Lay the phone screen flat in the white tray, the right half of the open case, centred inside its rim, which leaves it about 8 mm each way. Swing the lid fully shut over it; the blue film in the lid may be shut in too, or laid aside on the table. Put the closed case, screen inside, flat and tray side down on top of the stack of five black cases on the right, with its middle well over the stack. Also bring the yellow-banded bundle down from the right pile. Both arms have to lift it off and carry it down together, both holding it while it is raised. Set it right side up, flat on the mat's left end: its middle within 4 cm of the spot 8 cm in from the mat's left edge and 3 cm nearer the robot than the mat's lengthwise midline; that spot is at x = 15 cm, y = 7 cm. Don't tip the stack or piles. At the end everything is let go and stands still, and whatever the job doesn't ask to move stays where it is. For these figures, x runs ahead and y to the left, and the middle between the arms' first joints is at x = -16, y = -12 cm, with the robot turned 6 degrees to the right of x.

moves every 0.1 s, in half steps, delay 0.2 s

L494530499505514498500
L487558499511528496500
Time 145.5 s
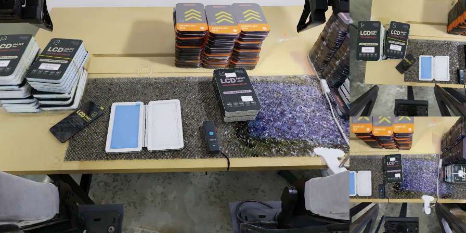C553 R571561347497589545600503502092 L434559343498588547600500505092

L494552495509528495500
L501548492513538495500
L503552499520546496500
L504542495517540497500
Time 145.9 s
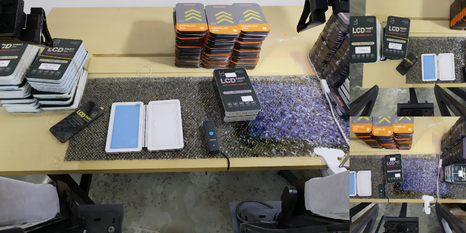C553 R571561347497589545600503502092 L430570343503587549600498496092

L508548497518544495500
L504552502522548495500
L504540500518540493500
L506544501520544494500
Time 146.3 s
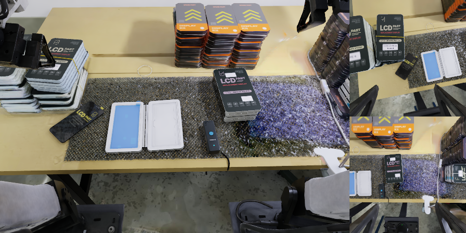C553 R571561347497589545600503502092 L428581342514585552598497479092

L502554505525548494500
L503550503518540493500
L505552504518544493500
L499554506525546494500
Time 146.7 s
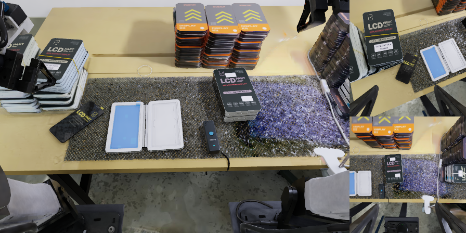C553 R571561347497589545600503502092 L426591341526581552592495462092

L500548504522538495500
L503552503522538495500
L501554507526538496500
L500554504522534495500
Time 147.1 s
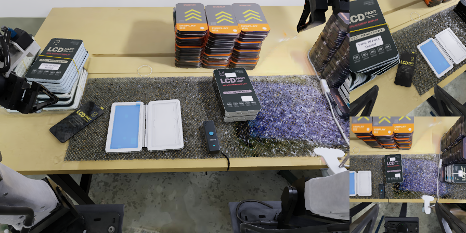C553 R571561347497589545600503502092 L425600341538577551584495446092

L503560503518524495500
L504562506516514498500
L505568502511508496500
L509546500506504492500
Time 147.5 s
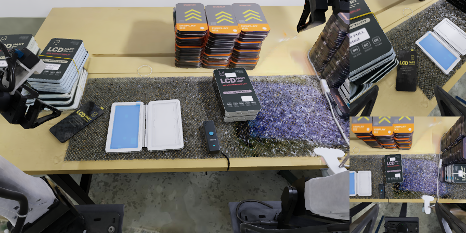C553 R571561347497589545600503502092 L424612342544574550576499435092

L507538499506502492500
L505532502509500495500
L506536501507500494500
L507530499505500494500
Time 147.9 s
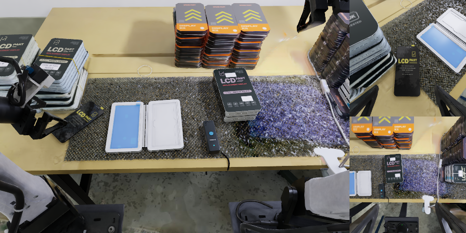C553 R571561347497589545600503502092 L424621342545574550575500434092

L506524501504500491500
L506520501505500494500
L505516502505500494500
L506514501505500494500
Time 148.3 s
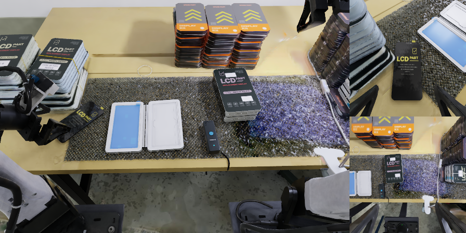C553 R571561347497589545600503502092 L424626342545574550575499434092

L505514502505500494500
L506514501505500494500
L506510501505500494500
L506504501505500494500
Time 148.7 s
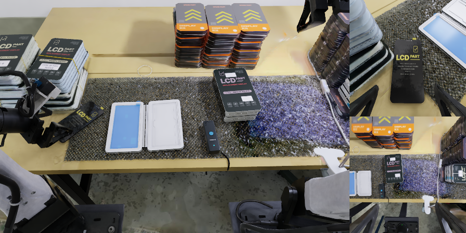C553 R571561347497589545600503502092 L424629342545574550575499434092

L505498502507500494500
L505498502507500494500
L505498502507500494500
L505496502507500494500
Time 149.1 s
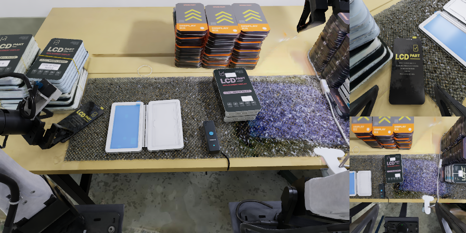C553 R571561347497589545600503502092 L424630341545574550575499434092

L505496502505500494500
L505496502505500494500
L505496502507500494500
L505496502507500494500
L505496502507500494500
L505496502507500494500
L505496502507500494500
L504496502504500495500
L502496501
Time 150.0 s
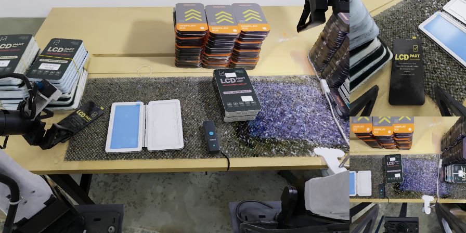C553 R571561347497589545600503502092 L425630341546573551575499434092

hold
hold
hold
L500508500
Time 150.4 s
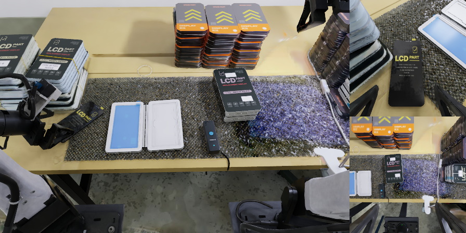C553 R571561347497589545600503502092 L425630342547572552575499434092

L500514500
L498518499
L498512499
L498512499
L500514500
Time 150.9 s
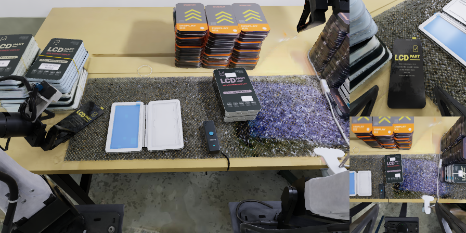C553 R571561347497589545600503502092 L425632342547572551575498434092

L501516498
L501510498
L500504500
hold
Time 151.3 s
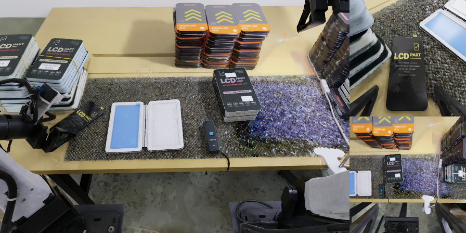C553 R571561347497589545600503502092 L425634342547572551575498434092

hold
L500508500
L500514500
L501514498
L501512498
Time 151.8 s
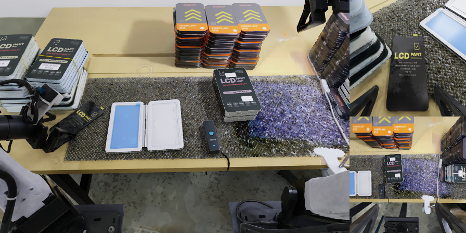C553 R571561347497589545600503502092 L425635342547571552575499434092

L500508500
L500506500
L501506498
L500508496498500499470
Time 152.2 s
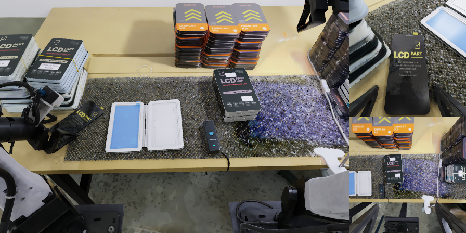C553 R571561347497589545600503502092 L425636342547571552575499434092

L500508496497500501470
L499506497497500501486
L497508497497502503493
L497508497497502503493
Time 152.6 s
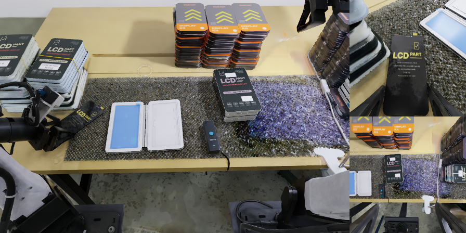C553 R571561347497589545600503502092 L425636342548570553575498434070

L497506497497500503493
L495508496
L495508496
L495506496
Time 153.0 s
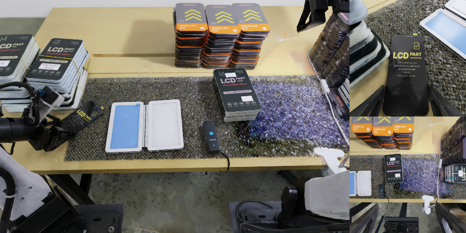C553 R571561347497589545600503502092 L425636342549570553575498433070

L495508496
L495508496
L495508496
L497508497
L497508497
L495506496
L495506496
L495506496
L495506496
L497506497
L497506497
L497506497
L497506497
L497506497
L497506497
L497506497
L497506497
L496504498
L497504497
L496504498
L496504498
L497504497
R489516500500484500500 L502494495
R479530502502470501500 L507484490
R469540501504456502494 L514472484
R460538497507448503494 L520460480
R459534495509444504494 L530450483
R458532496509442504500 L536442488507502499490
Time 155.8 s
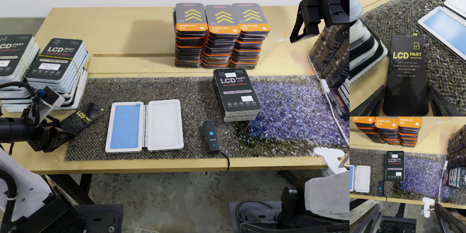C553 R569569348490590542599503517087 L426634339547573550575497434070

R457532498509442504495 L551440499510492498490
R459534499509442504500 L567446506511484496490
R457536498509442504495 L584450513508474492490
R457536498510442507500 L587456515504466486490
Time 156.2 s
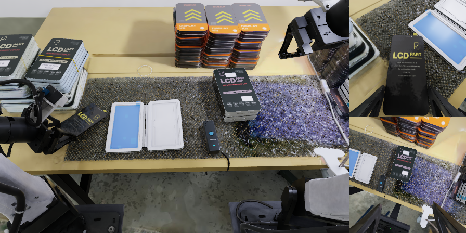C553 R564576347478589539591504542081 L432628336542575551576502435070

R456538500508442506495 L593464513499462482490
R458540501508442506500 L593474508496458480490
R466528502506456505500 L562482504495464482490
R464526502506456507500 L557490499495462482490
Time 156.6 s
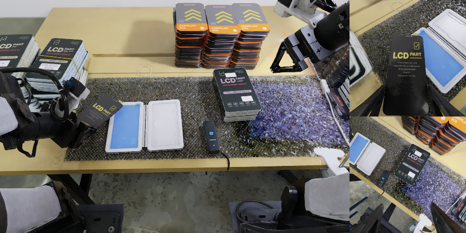C553 R559583347467588534577504563075 L447623338535573560582507444070

R460528502508454508500 L565494501496462485490
R464526502506460507500 L557492499497470488490
R463530499506458507493 L553492499497464488490
R462530501508456508493 L560494503500460491490
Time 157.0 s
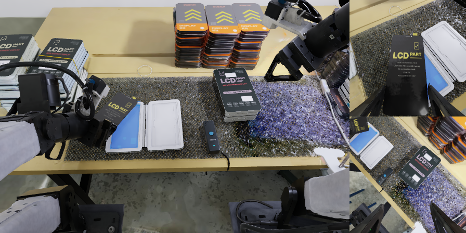C553 R556588347460588527564505577075 L458623338529573562589503454070

R467526501506462507500 L552492501501466492490
R465528500506458507500 L547494503501460492490
R462532501506454507500 L553496504501458492490
R465528500506462507500 L547494503501464492490
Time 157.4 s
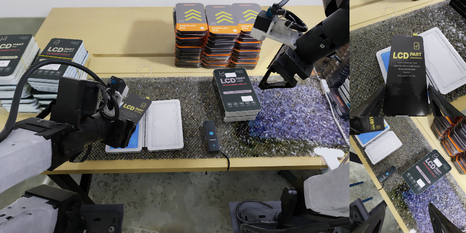C553 R553593347456587521549504587069 L469624337522573564593503464070

R465530500506460507493 L548484510506460492490
R463530499508456508493 L564470520511458490490
R468528499505462509500 L559466524512466488490
R469528497505462509500 L555468524515464487490
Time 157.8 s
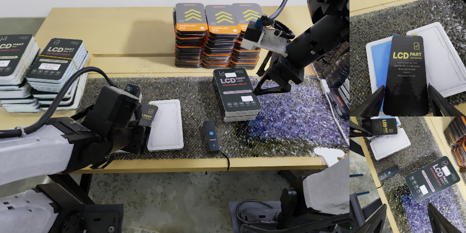C553 R549598347452587513532504595062 L478628334512576563597506475070

R468524499505464509500 L555474520513466486490
R468526499505464509500 L561478516512470488490
R474518499505474509500 L545476516510476487490
R477514498505476509494 L538480513510478487490
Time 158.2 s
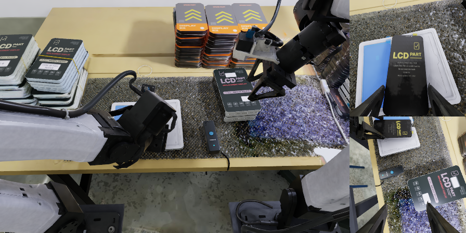C553 R546603347449586504516504599062 L485628335503574567599506489070

R477512498503478508494 L535484511508482488490
R475514498503478508500 L536488507507484490490
R477512498503482508500 L533486508507486490490
R478508499503484508500 L536486507507488490490
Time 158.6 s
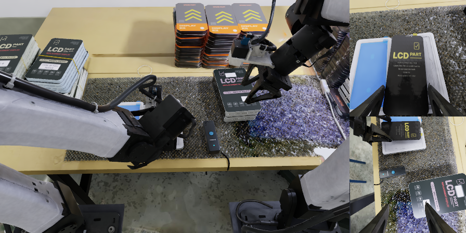C553 R545606347449586500506503600057 L489629336497573568600506498070

R478510499501484507500 L534486507504490491490
R478510499501484507500 L534488507504492491490
R480508500501486507500 L532488506504492491490
R485504500501488507500 L528486506504494491490
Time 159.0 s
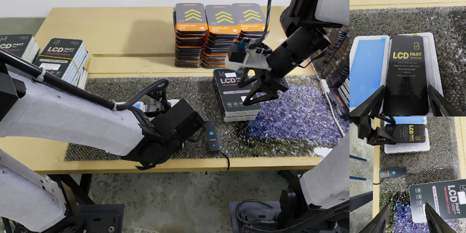C553 R543607347448586497499503600057 L491630336494573569600505503070

R487500501501492507500 L525482507504496491490
R486498502503494508500 L522480505503498493490
R486496502504496506500 L522482505503500493490
R487496501501496507500 L522482505503500493490
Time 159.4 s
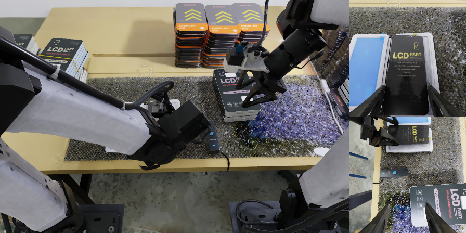C553 R543608347448586496496503600057 L492631336493572569600504505070

R487496501501496507500 L522482505505500494490
R487496501501496507500 L522482505505500494490
R487496501501496507500 L522484505503502493490
R487496501501496507500 L522484505503502493490
R488496501502498505500 L522484505502502495490
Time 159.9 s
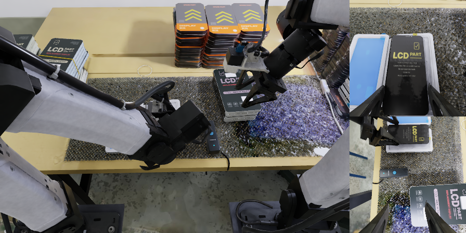C553 R543608347448585496496502600057 L492630336493572569600504506070

R493498501 L522484505502502495490
R496500500 L522484505503502493490
L522484505503502493490
L522484505502502495490
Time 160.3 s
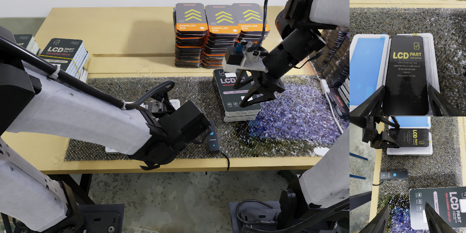C553 R541608347446584496495502600057 L492630336493572569600504506070

L522484505502502495490
L522484505503502493490
L522484505503502493490
L522484505502502495490
L522484505502502495490
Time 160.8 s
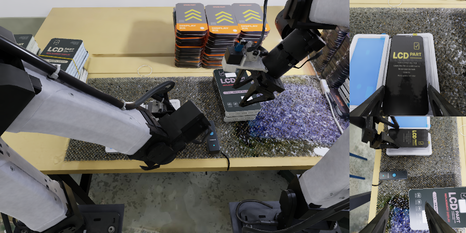C553 R541608347446584496495501600057 L492630336493572569600504506070

L522484505503502493490
L522484505503502493490
L522484505503502493490
L522484505503502493490
L522484505503502493490
L522484505502502495490
L516486503
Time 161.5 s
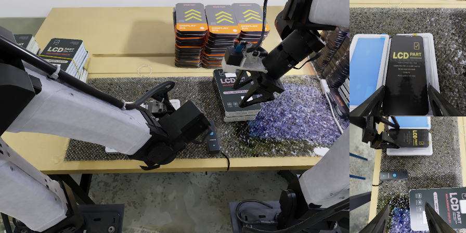C553 R541608347446584496495502600057 L493630336493572569600504506070

L508492501
L503496499
L503496499
L504504500501500498490
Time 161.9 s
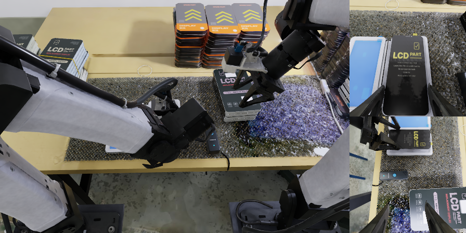C553 R541608347446584496495502600057 L494629337495571570600502505070

L505510498503500499490
L505516498
L498516495503498503490
L494518495
L494520495
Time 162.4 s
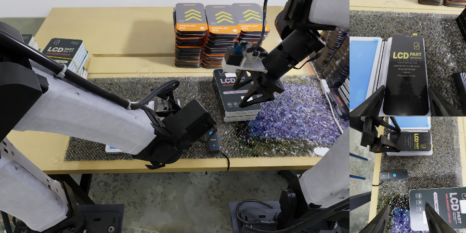C553 R541608347446584496495502600057 L496630337496570571600501504070

L490522493
L486518492
L486514492
L484514491
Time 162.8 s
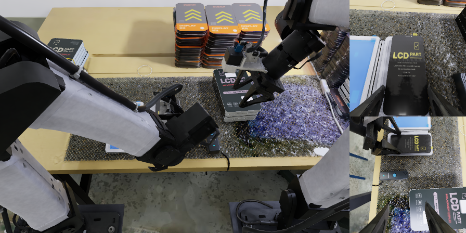C553 R541608347446584496495502600057 L497631337496569572600500505070

L484514491
L484514491
L484514491
L484514491
L487510494
L489510495
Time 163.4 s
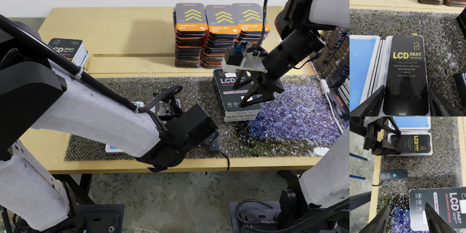C553 R541608347446584496495502600057 L497631337496569572600501505070

L490510493
L489510495
L489508495
L490508493
L489508495
L489508495
L489508495
L489508495
L489508495
L491506496
L495504498
L496502498
L496502498
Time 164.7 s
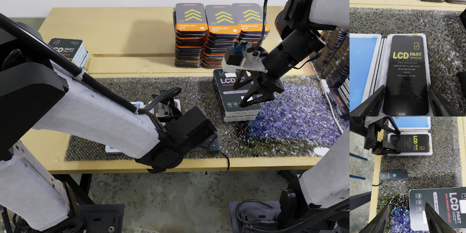C553 R541608347446584496495502600057 L496632337495570572600502505070

L496502498
L496502498
hold
L496508498
L494512499
L496514500
L496512500
L497506501
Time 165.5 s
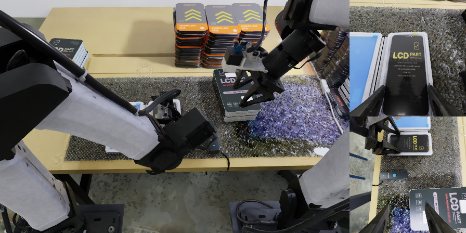C553 R541608347446584496495502600057 L495634336495570572600502505070

hold
hold
hold
L499502502500500500514
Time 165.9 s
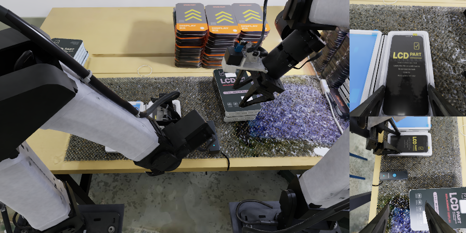C553 R541608347446584496495502600057 L495634336495570572600502505070

L500502500500500500506
hold
hold
hold
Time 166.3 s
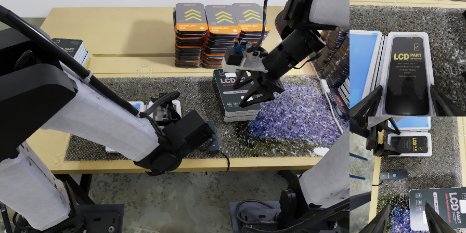C553 R541608347446584496495502600057 L495634336495569572600502505076

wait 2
L500500500
hold
L501498498498502499506
L503494499498502499506
L503482499
L503470499
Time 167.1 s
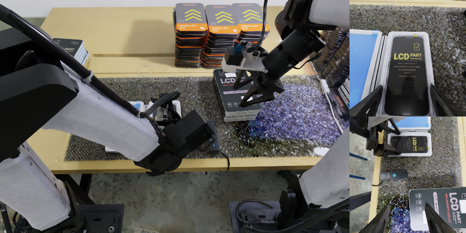C553 R541608347446584496495502600057 L495634336494569572600502506080

L508448501
L517430506501502492500
L497430512497502481489
L471440516491504472489
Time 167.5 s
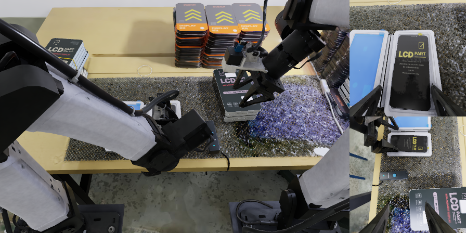C553 R541608347446584496495502600057 L492631335491571570600508506081

L449458512484506471495
R471508500 L435486504477512477488
R443518501 L437500505473518477488
R430522495 L441504504473520477494
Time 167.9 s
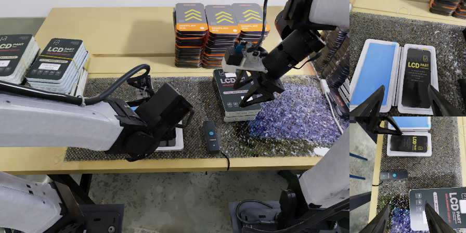C553 R540608347446584497494500600057 L483623339498573568599493511065

R427524492491504500500 L448508503474524475488
R426524493491506500500 L453510503475528473488
R427524496491508500500 L457512503477528472494
R430530495491508500494 L462516501479530469488
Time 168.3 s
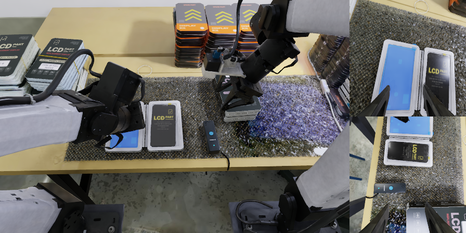C553 R527612347446584497491498600057 L467625342505582557598484515048

R431536493490510498494 L463520499480530467488
R435540493488508497500 L469520501482530468494
R448550494485508493500 L496498509496528474500
R462556496486510492500 L517476521508526482500
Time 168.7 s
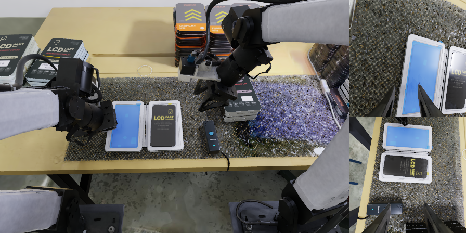C553 R513614347444583498491496599052 L454632339516589542595475517036

R473556497488508492500 L523468521513520486500
R484546497491508491500 L517470521511512490500
R495546498491506491500 L512474518509508491500
R501546498492506492500 L509474519508506492500
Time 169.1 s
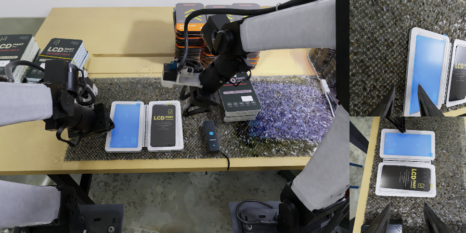C553 R506619347444582497492498600052 L455632339524588540595470510036

R504548500493504490500 L509476519508506492500
R505544498493502490500 L509476519508506492500
R504542500495502491500 L509476519508506492500
R504542500497502492500 L507474518509506495500
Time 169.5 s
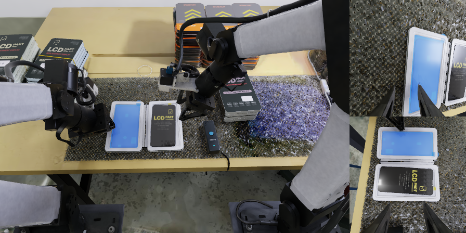C553 R505623347444583497494500600052 L455632339525588540595469509036

R505542498495502491500 L506474520509506495500
R507538499494502493500 L506474520509506495500
R509532500494502493500 L507474518507504494500
R509528500494502493500 L507474518508504492500
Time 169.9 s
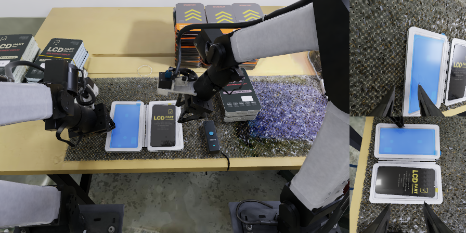C553 R504626347444583497494499600052 L455632339525588540595469509036

R509524500496502494500 L506474520510504493500
R509524500496502494500 L506474520510504493500
R508524501496502494500 L507476518510504493500
R508522501496502494500 L507476518508504492500
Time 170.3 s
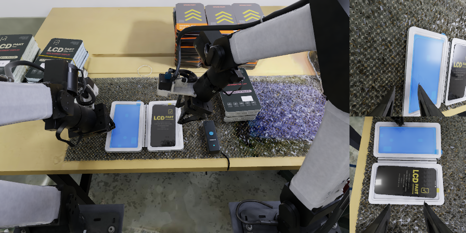C553 R504626346444583497494500600052 L455632339525588540595469509036

R508522501496502494500 L507476518508504492500
R508522501496502494500 L508476521510504493500
R508522501496502494500 L509476519509504495500
R508522501496502494500 L509476519507504494500
R508518501496502494500 L509476519509504495500
R505512502 L507476518509504495500
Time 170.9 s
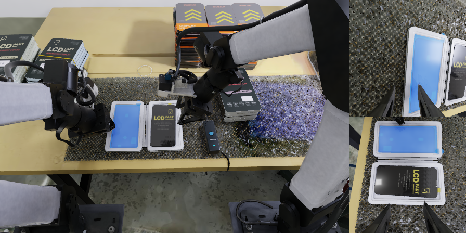C553 R504627346445583496494501600052 L455632339525588540595469509036

R503506503 L506474520509504495500
R503504503 L509476519509504495500
L509476519509504495500
L507476518509504495500
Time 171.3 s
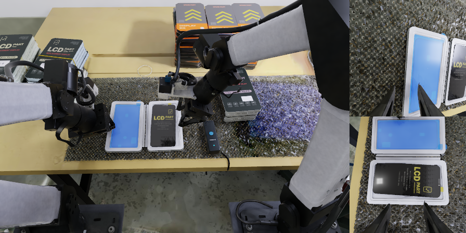C553 R505629346446584495494502600052 L455632339525588540595469509036

L507476518509504495500
L509476519509504495500
L509476519509504495500
L507476518509504495500
L507476518509504495500
L509476519509504495500
L509476519509504495500
L507476518507504494500
L507476518509504495500
L509476519509504495500
L507476518509504495500
L507476518509504495500
L507476518507504494500
R499496502 L509476519509504495500
L508476521509504495500
L507476518509504495500
L507476518507504494500
L507476518509504495500
L508476521509504495500
L509476519509504495500
L507476518509504495500
L507476518507504494500
L509476519509504495500
L508476521509504495500
L507476518509504495500
L509476519509504495500
L509476519509504495500
L507476518507504494500
L507476518509504495500
L508476521509504495500
L509476519509504495500
L509476519509504495500
L507476518509504495500
L507476518509504495500
L507476518509504495500
L509476519509504495500
L509476519509504495500
L507476518507504494500
L507476518507504494500
L508478517507504494500
